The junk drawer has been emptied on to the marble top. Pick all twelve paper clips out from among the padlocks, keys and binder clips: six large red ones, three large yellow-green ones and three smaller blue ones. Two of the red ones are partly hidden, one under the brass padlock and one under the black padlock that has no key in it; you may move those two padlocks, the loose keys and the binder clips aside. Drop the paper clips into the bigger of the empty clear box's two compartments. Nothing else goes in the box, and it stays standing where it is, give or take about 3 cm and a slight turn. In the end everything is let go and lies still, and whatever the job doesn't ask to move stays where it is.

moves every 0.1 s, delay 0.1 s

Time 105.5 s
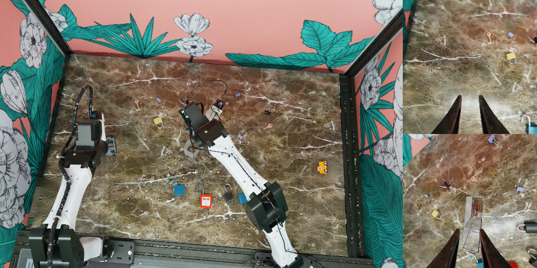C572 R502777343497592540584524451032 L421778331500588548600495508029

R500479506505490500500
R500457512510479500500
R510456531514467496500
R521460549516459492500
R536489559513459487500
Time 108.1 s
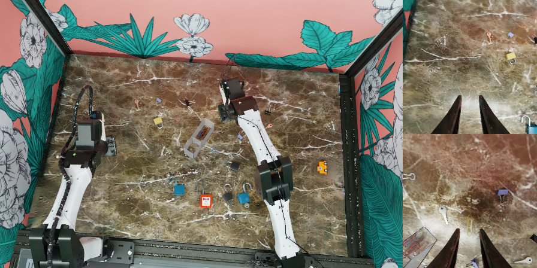C572 R527800367491595530596500530032 L421778331500588548600495508029

R499494503
R499494503
R499494502
R499494501
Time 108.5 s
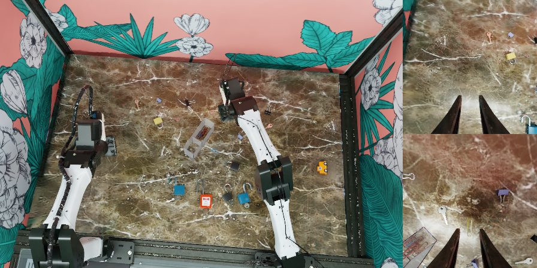C572 R527800368491595531596500530032 L421778331500588548600495508029

R499495501
R500495501
R500495501
R500500500499502500500
R501505499498504500500
R501510498497504499500
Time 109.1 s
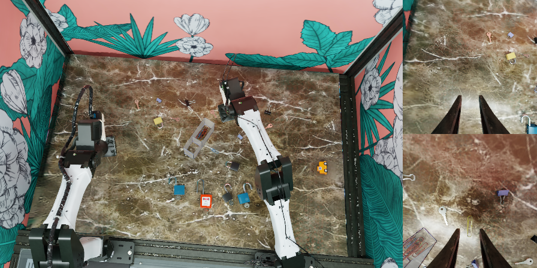C572 R527800368491595531596500529032 L421778331500588548600495508029

R502514498496503499500
R502518497496502499500
R502522496495501498500
R502526495494501498500
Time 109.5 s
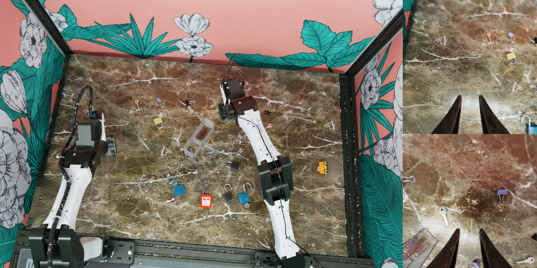C572 R527799368491595531596501527032 L421778331500588548600495508029

R502529495494501498500
R503528495494501498500
R502528495494501498500
R502527495494501498500
R502527495494500498500
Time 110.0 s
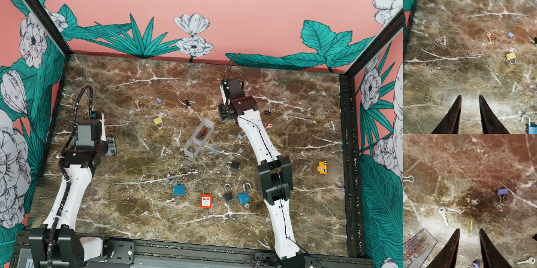C572 R527800368491595531596501526032 L421778331500588548600495508029

R502526495494500498500
R502525495495500498500
R502521495495500498500
R501512496497500499500
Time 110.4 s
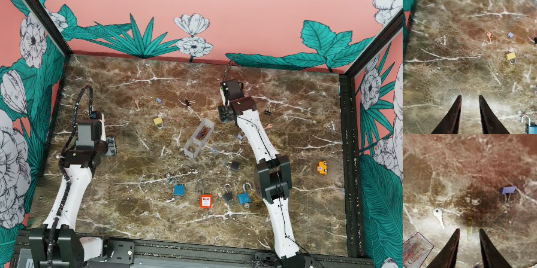C572 R527805367492596527596500526032 L421778331500588548600495508029

R501505498
R501502499
R501502499
R500502499
R500502499
R500502499
R501502499
R501502499
R501502499
R500502499
R500502499
R500502499499500499476
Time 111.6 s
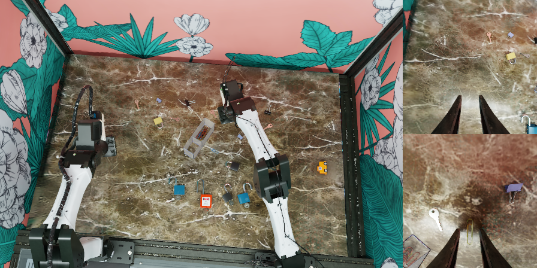C572 R527806367492596527596500526032 L421778331500588548600495508029

R500502499499500499476
R501502499499500500488
R501502499
R501502499
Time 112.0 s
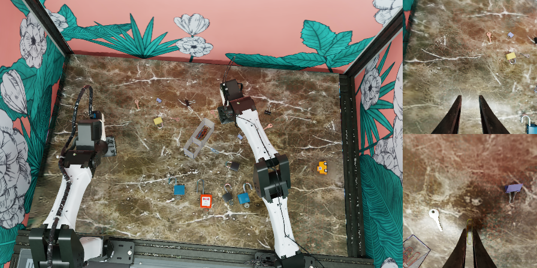C572 R527806367492596527596500526009 L421778331500588548600495508029

R500502498
R501483499502511502500
R501463499505522505500
R499440494508537509500
R496418490511548512500
R481396486516548516500
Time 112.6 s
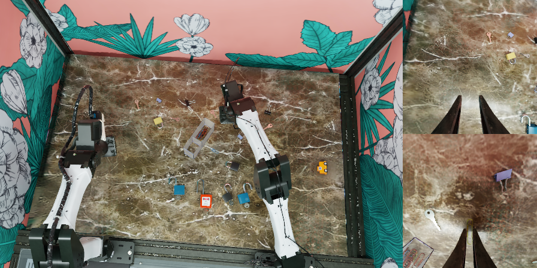C572 R527799363498596528600504493009 L421778331500588548600495508029

R468383482520545519500
R457396471518537520500
R452414462514531519500
R455458463506523513500
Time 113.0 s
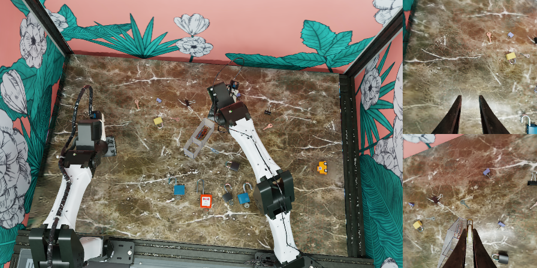C572 R514775355495591540592520465009 L421778331500588548600495508029

R461492469501517508500
R478508482499512504500
R491511492499509502500
R500503502501507501500
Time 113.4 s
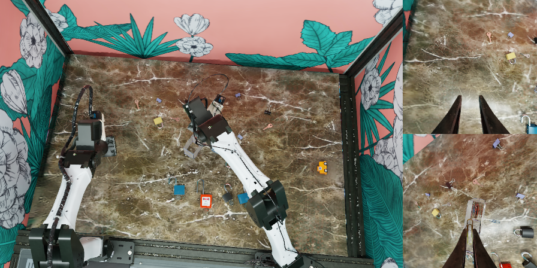C572 R502778345495593537586523455009 L421778331500588548600495508029

R503498505502505500500
R503493505503503500500
R503489506504502501500
R502486507505502501500
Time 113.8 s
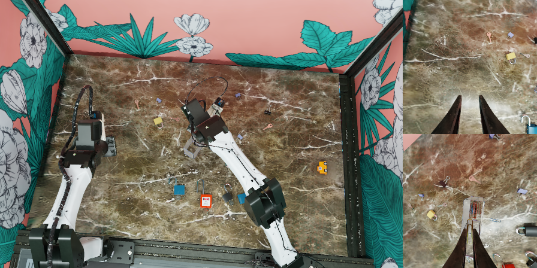C572 R503780344497594535585521452009 L421778331500588548600495508029

R502486507505502501500
R501486506505502501500
R501486506505501502500
R500487505504501502500
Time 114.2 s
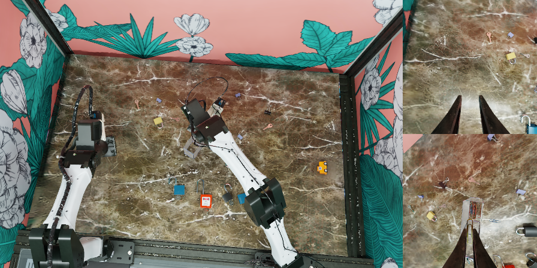C572 R503780345498593537585521451009 L421778331500588548600495508029

R499488504504500502500
R499488502503500502500
R498489501503500502500
R499491500
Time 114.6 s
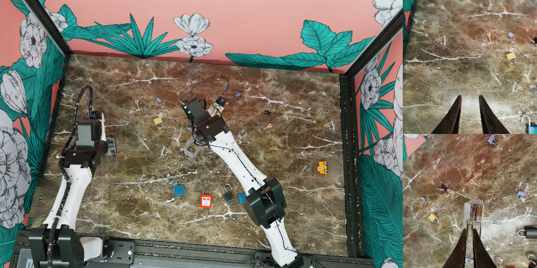C572 R503778346497592539584523451009 L421778331500588548600495508029

R499495500
hold
R500505498
R500505498
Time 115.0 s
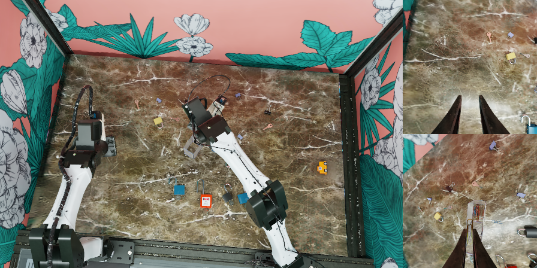C572 R503776346496591540584525452009 L421778331500588548600495508029

R500505498
R500504498
R500504499
R500504499
R500503499
R500503499
R500502500
hold
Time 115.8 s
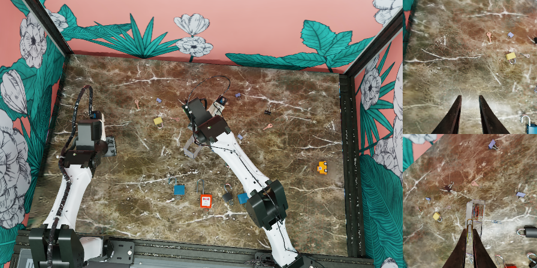C572 R503776346496592540584525452009 L421778331500588548600495508029

R500502500499500499524
R500502500499500499524
R500502500499500500513
hold
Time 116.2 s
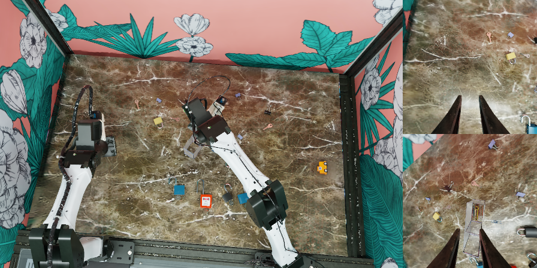C572 R503777346496592540584524452032 L421778331500588548600495508029

hold
hold
R492484507507489502500
R486467514514479505500
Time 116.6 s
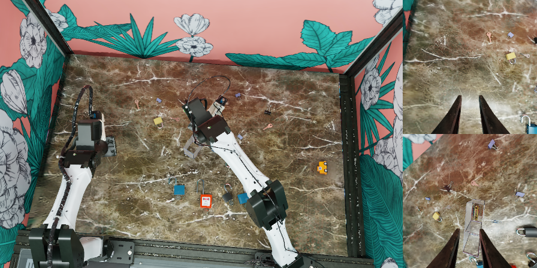C572 R503776346496592540585524452032 L421778331500588548600495508029

R485455513520465504500
R488444508525454503500
R499450498525452500500
R506463491523453497500
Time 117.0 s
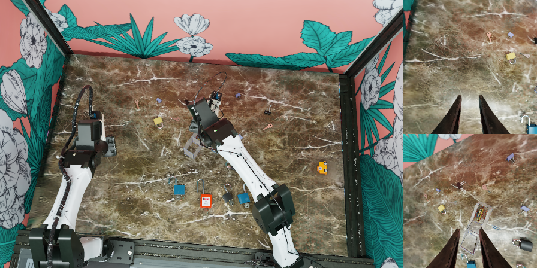C572 R502769347480586548595529487032 L421778331500588548600495508029

R509485487521454493500
R508500486520455491500
R505509488520455491500
R502510490522456492500
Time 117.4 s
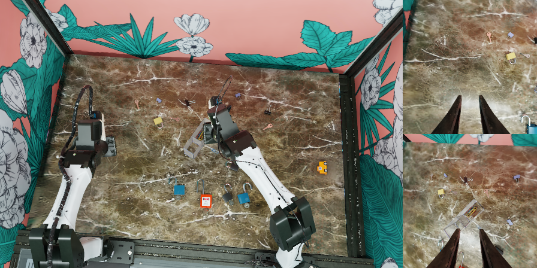C572 R510774340468583545593517534032 L421778331500588548600495508029

R497509494524455493500
R495510496525455494500
R492519498522458495500
R492529497519460495500
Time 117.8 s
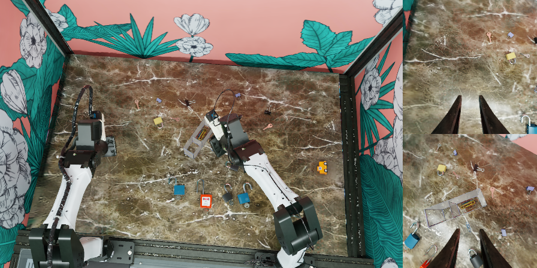C572 R513783337460581542577504564032 L421778331500588548600495508029

R491531498514467496500
R492535498509473496500
R496533493503481497500
R499528487498487498500
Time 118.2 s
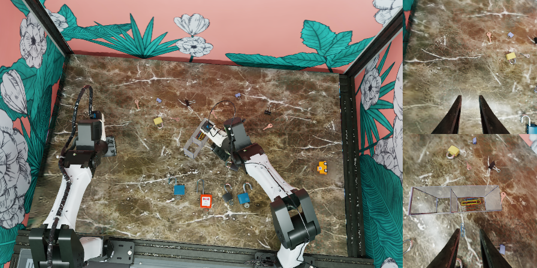C572 R512794336455581537557494582032 L421778331500588548600495508029

R499517488498492500500
R498510491498494501500
R498508492498496502500
R497507493498496502500
